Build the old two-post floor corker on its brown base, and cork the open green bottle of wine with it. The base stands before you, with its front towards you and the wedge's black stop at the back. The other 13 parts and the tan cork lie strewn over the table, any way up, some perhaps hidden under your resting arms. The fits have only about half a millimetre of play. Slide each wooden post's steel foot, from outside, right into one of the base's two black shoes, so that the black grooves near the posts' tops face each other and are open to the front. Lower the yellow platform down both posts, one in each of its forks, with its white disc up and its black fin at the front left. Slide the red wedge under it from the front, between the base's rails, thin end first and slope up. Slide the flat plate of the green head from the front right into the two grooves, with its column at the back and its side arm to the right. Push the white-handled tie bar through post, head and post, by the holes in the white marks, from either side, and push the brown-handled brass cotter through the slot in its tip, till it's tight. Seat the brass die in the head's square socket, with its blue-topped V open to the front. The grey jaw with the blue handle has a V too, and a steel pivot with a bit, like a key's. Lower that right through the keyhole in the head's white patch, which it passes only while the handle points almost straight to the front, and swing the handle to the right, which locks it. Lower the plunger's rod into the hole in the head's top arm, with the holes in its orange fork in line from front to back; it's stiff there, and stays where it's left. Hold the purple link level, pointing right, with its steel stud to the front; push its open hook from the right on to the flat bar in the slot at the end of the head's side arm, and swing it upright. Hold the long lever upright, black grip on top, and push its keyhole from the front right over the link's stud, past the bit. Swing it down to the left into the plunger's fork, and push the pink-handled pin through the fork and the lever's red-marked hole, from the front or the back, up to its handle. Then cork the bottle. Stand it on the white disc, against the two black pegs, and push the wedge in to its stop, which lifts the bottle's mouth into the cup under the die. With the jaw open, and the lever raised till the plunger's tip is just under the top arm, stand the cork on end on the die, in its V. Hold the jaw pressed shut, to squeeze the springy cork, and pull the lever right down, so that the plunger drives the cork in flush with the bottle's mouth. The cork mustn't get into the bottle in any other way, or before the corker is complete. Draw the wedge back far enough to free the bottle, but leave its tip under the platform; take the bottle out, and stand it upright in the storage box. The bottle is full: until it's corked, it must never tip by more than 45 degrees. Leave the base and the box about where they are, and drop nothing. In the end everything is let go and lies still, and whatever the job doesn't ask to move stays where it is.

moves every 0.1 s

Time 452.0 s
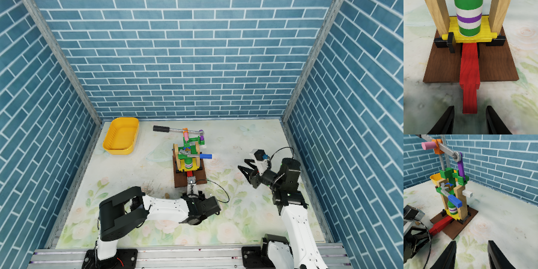C550 R538674354431527567570501572039 L488720347490560580599501512039

L501504508500499498500
L501505508
L500504508
L501502507
L502500505
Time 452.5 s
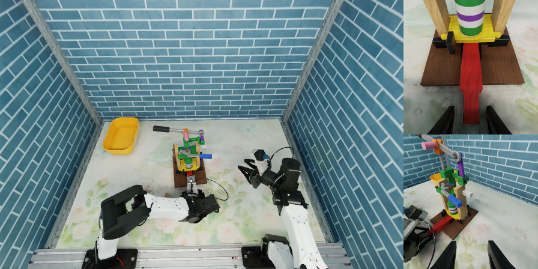C550 R538674354431527567570501572039 L487722349489560579599502512039

L502500503
L501500502
L501500502
L501500502
L501500502
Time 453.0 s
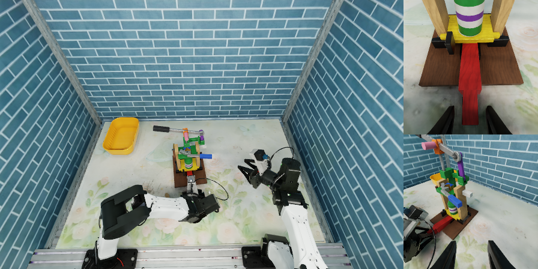C550 R538674354431527567570501572039 L487722349490560579599501512039

L501500502
hold
hold
L500500500500500500461
L500500500500500501461
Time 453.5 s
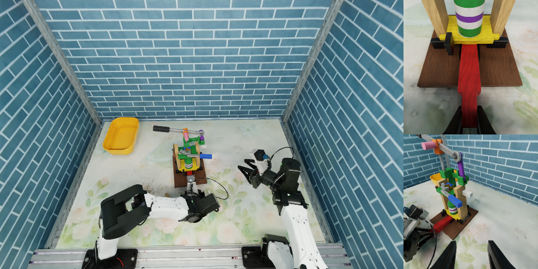C550 R538674354431527567570501572039 L488722349490560580599499513016

L500500500500500501483
L500500500500500500485
L500500500500500500485
L500500500500500500485
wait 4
L500500503
L500499507
L500499510
L500499513
L501499511
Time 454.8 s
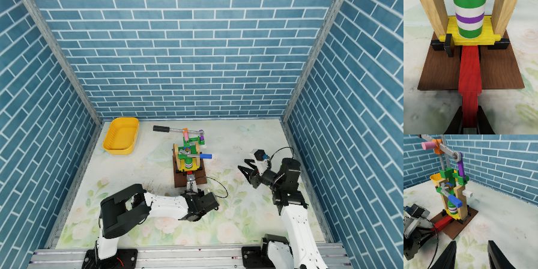C550 R538674354431527567570501572039 L487722351490560579599500512016

L501499512
L501499512
L501499512
L501499513
L500499513
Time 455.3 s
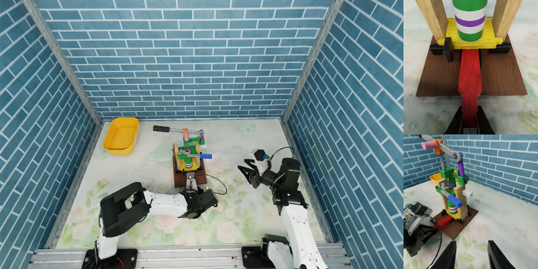C550 R538674354431527567570501572039 L487722353490560579599500512016

L501499512
L501499510
L501499508
L501499508
L501499508
L501499508
L501499507
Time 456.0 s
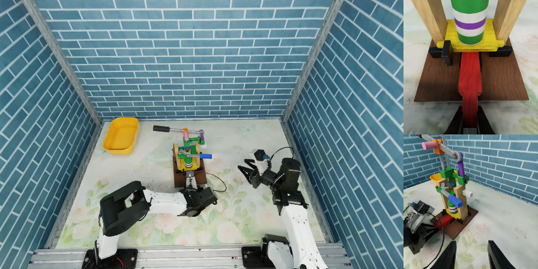C550 R538674354431527567570501572039 L486722355490560579599500512016

L502499505
L502499501
L502499500
L502499499
L502499499
L502499500
L502499500
L502499499
L502499499
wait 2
L502499503
L502499507
L501499510
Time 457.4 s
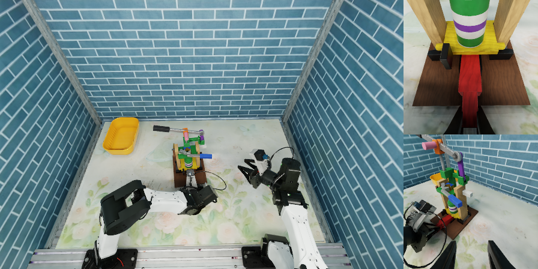C550 R538674354431527567570501572039 L486722357489560579599500513016

L500499513
L500499514
L499499514
L499499512
L499499511
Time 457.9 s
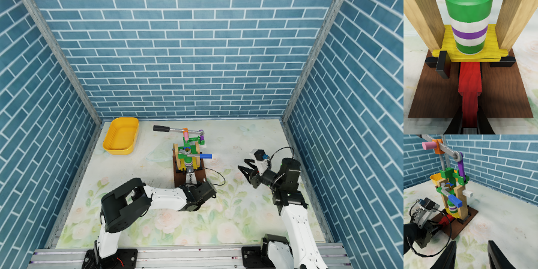C550 R538674354431527567570501572039 L486722360489560579599500513016

L498499511
L498499511
L499499509
L499500506
L499499504
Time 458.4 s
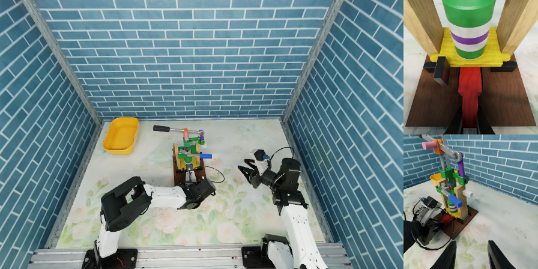C550 R538674354431527567570501572039 L486722362490560579599500513016

L499499504
L499500504
L499500503
L499499503
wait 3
R494501505501494495500 L500500501500500500526
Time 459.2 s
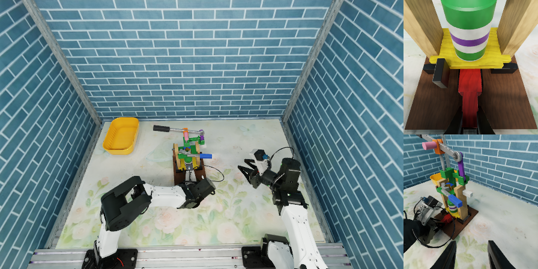C550 R538674355431527567570501572039 L486722363490560579599500513017

R488501511502487491500 L500500501500500500526
R484501516504481487500 L500497497500500500521
R480504517505478486500 L500497488
R479508514505476486461 L501495484
R477506511507475487461 L500493482
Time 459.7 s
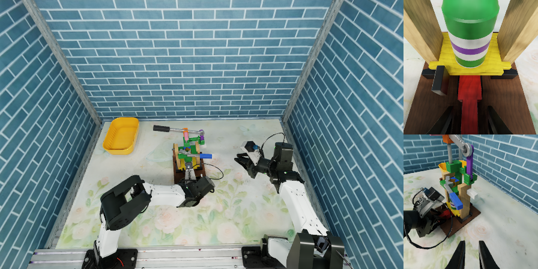C550 R533674363423536552552489585009 L486721364491559580599498513040

R477507513507474487483 L500489478
R476511513506473488500 L499484475
R476512513505473489500 L499471471
R476514512504474490500 L498458468500500501500
R482512504502480494500 L497461474
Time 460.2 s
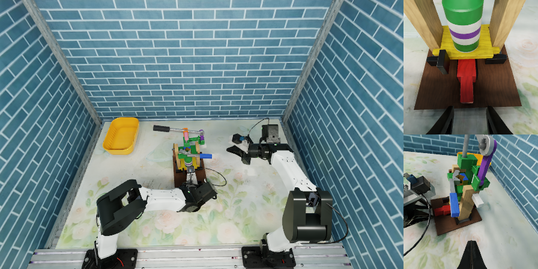C550 R525677374417545532522475594000 L488717356493562579600499510040

R483512502501480494500 L488457482501504501500
R483511503501480494500 L478457488501509501500
R483509504500482495500 L476462489500511502500
R482511503500481495500 L474464493501516500500
R482512503499481494500 L475468496501521500500
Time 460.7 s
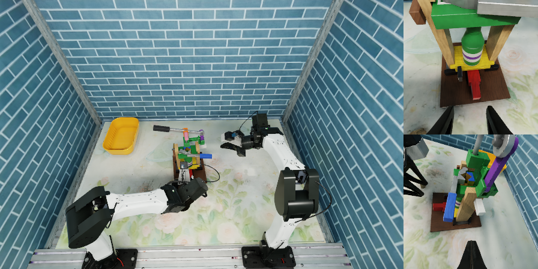C550 R520679380416551517499468595000 L481702354503560580600497498040

R481512505500480494500 L470473495501525500500
R481515502499481494500 L473471496502528499500
R485517495497484494500 L476472497503528497500
R488517493496486495500 L476475496504528497500
R492516491496490496500 L483481494504524498500
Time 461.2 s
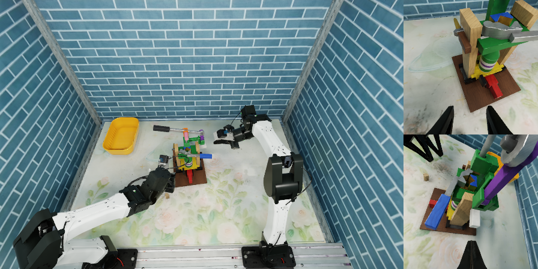C550 R513681385416555503478462590000 L464693356524557579596494474040

R490516493496491496500 L483482492505524497500
R488517494497492496500 L482482491505524496500
R489514496497494497500 L487487491504519497500
R489517490495496498500 L489484490505520496500
R489518486494498498500 L489485488506522496500
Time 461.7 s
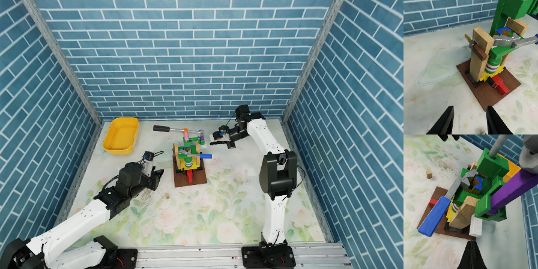C550 R509683385418557498471461587000 L452687357540550576590494457040

R487520483494498498500 L480484488507521495500
R486518481494499498500 L479481487509521495500
R489508480497500499500 L484481485509522495500
R493500478 L484484484508522495500
R496494475 L484486484507521495500
